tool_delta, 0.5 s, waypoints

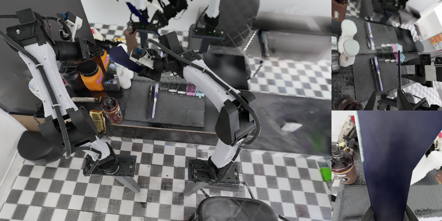R -91 572 512, -77 57 28, 17 -23 96, 31. L -234 458 493, 59 56 59, 79 -54 -28, 23. Camera 831, 2 87 49, 100 -2 0

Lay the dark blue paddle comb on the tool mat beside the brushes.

R477489524486482530469 L500453479505511526501
